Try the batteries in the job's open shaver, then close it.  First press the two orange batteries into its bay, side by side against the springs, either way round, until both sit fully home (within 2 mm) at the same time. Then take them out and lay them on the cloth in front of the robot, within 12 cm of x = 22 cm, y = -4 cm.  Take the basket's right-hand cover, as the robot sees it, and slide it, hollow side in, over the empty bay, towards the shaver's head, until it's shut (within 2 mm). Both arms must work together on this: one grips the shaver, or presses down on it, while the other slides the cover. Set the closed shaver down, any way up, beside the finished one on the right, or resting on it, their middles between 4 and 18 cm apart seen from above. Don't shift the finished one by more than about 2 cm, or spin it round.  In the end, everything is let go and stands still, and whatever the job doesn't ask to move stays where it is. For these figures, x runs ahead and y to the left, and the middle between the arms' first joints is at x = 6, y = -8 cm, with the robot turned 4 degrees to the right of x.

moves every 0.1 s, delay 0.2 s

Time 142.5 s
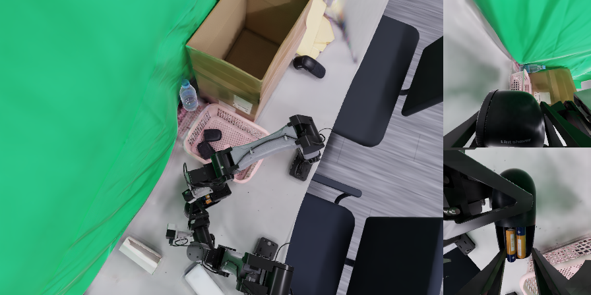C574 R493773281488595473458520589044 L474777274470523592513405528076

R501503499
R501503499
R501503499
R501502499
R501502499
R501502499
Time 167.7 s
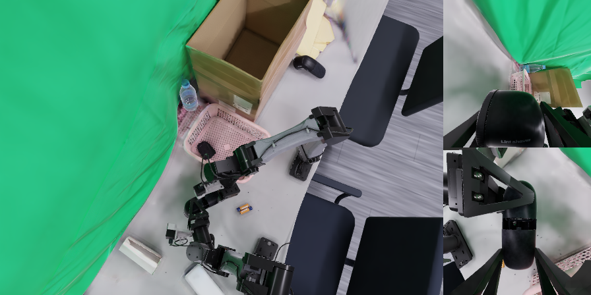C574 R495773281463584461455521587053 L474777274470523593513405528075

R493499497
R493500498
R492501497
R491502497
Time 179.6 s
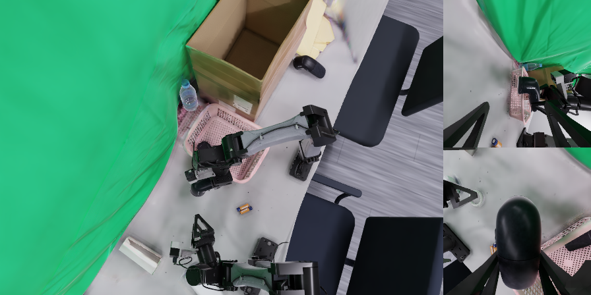C574 R494772294475593472472521594056 L478774260469522593514405528091

R524485516495515504500
R526486517496516504500
R536486523496518503500
R526486519497514503500
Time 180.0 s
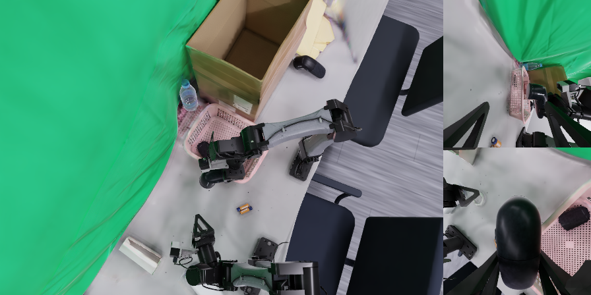C574 R504767298469591472485525596056 L478774260470523593513405528091

R528487520497515503500
R533491521497516501500
R543493525497519500500
R545490528497520500500
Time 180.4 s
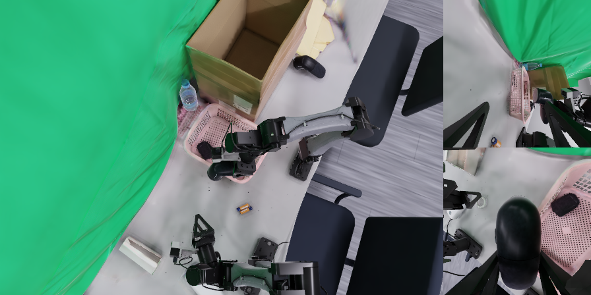C574 R512762302460588472497529596056 L478774260470523593513405528091

R545492529497520500500
R545498529497520498500
R545504531500519496500
R544507532502518494500
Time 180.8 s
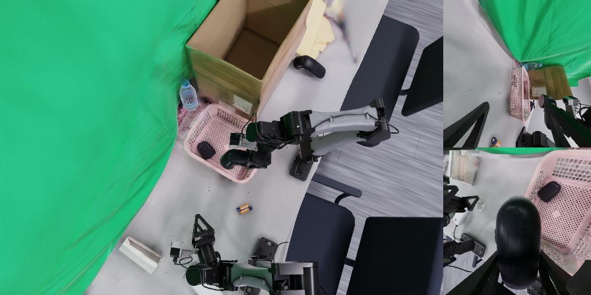C574 R523758309452585476513533593056 L478774260470523593513405528091

R543510534504517492500
R543513535505517491500
R543516536506516490500
R543518535507514490500
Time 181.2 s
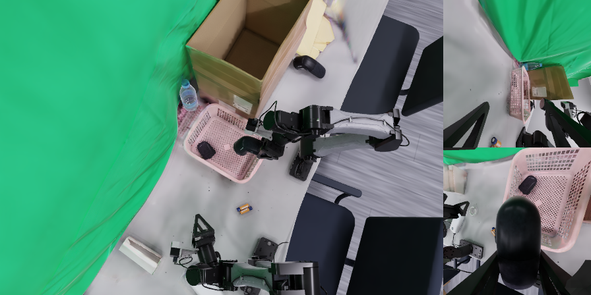C574 R534757318450585486531533589056 L478774260470523593514405528091

R533515524506508492500
R533516523506506492500
R534515525506506492500
R538516531506509491500
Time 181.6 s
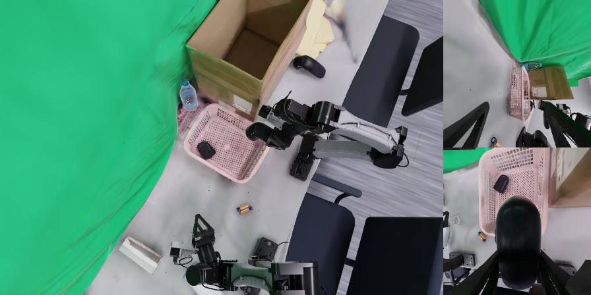C574 R544759329454589499549527583056 L478774260470523593514405528091

R530514519504504493500
R529514516503502493500
R529514516503502494500
R533515523504506494500
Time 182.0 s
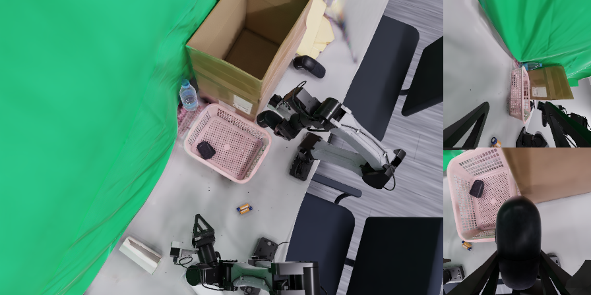C574 R553762340460591512563518576056 L478774260470523593514405528091

R524513512502501495500
R521513512502499496500
R521513515502500496500
R527515524503506495500
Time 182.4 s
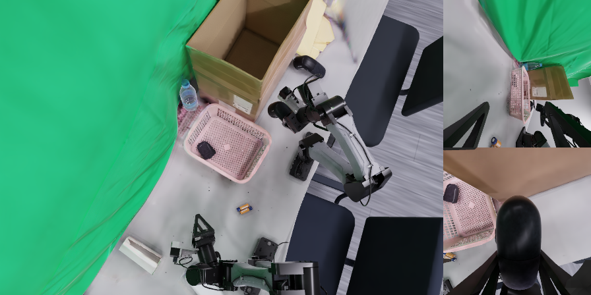C574 R562765348469593521573509567056 L478774260470523593514405528091

R517512518502502497500
R515512523504497499500
R516512529506495501500
R518514531507495502500
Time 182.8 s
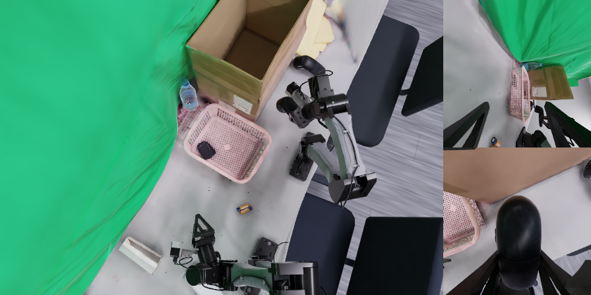C574 R570768354476594525580504560056 L478774260470523593514405528091

R514514534508487506500
R511513536510479509500
R507510531510479510500
R504510532511476511500
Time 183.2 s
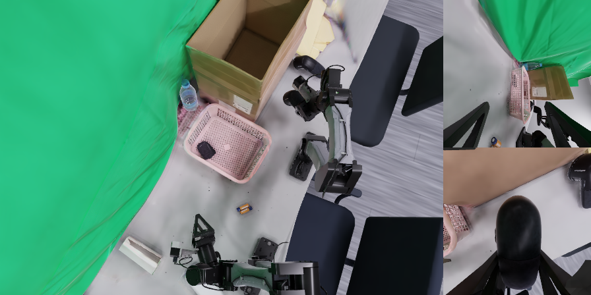C574 R578772364477593527580503559056 L478774260470523593514405528091

R503509534513474512500
R502506530512478511500
R504503535514477512500
R506498540517477513500
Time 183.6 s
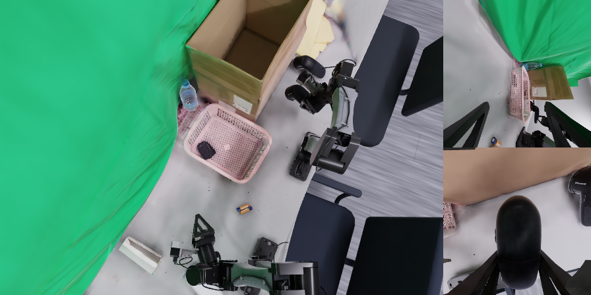C574 R583779373465591524569508572056 L478774260470523593513405528091

R506496536515481512500
R506499535515480512500
R504498531514480513500
R504498529512482513500
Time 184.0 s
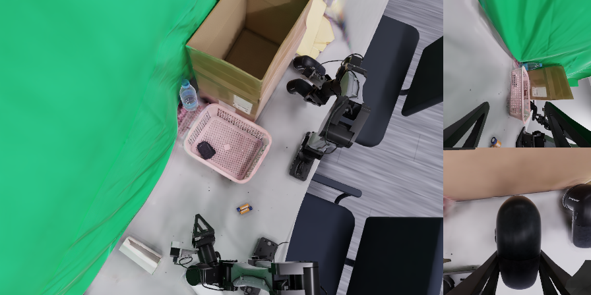C574 R587783383454586522554507584056 L478774260470523593513405527091

R502501522511486512500
R498502514509490511500
R497502509507492510500
R496499506505495509500
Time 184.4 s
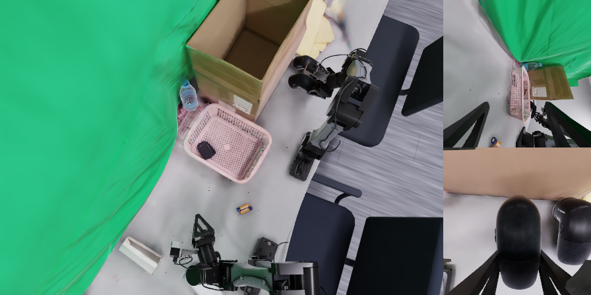C574 R591787393446581520540504592056 L478774260470522593514405527091

R496498504505497509500
R495498502504499508500
R494500500503500508500
R494502498502500508500
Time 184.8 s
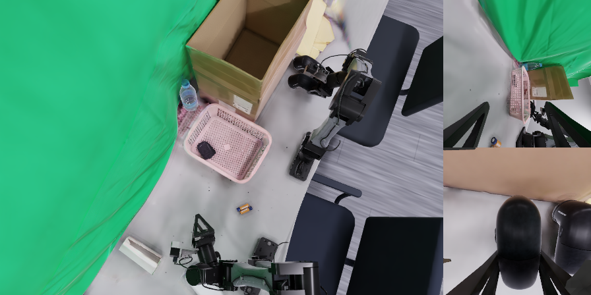C574 R592790395443580520535501594056 L478774260470522593514405527091

R492503496501500509500
R491505494500500509500
R490504492499501510500
R490501491499501510500
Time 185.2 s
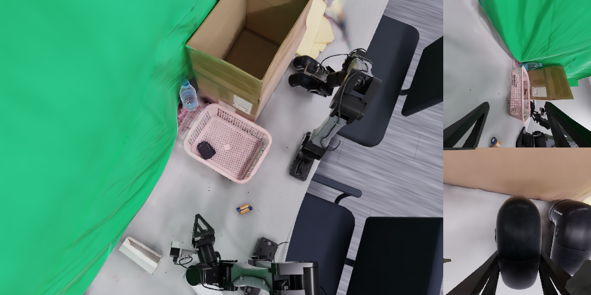C574 R593791397444580522534498594056 L478774260470522593514405527091

R489500490498501510500
R490498490498501510500
R489498489498501510500
R489498489498501510500
